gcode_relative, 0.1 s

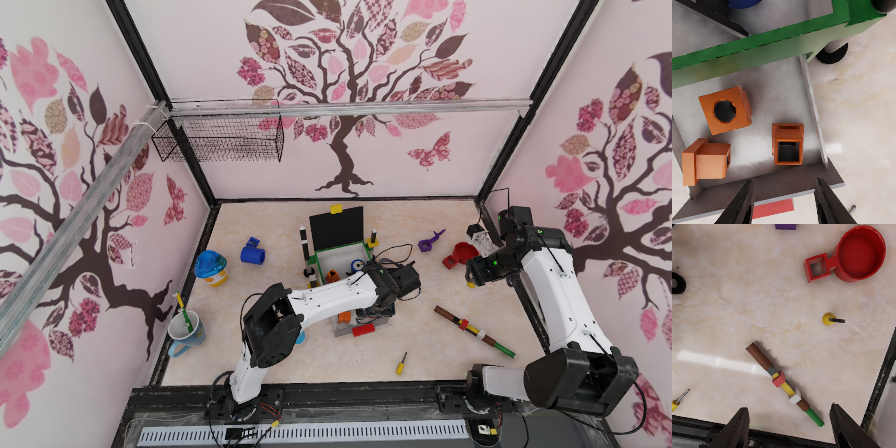R 255 -332 207, 25 5 -97, 24 -97 2, 61. L 217 -46 99, 26 0 -97, -2 -100 0, 41. Camera -125 60 888, 64 -1 -77, -3 -100 -1

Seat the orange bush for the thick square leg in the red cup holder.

T1 G91 G1 X0.0 Y0.0 Z0.0 A0.0 B0.0 C0.0 S61.9
T2 G91 G1 X1.8 Y-0.6 Z-5.3 A0.0 B0.0 C0.0 S40.6
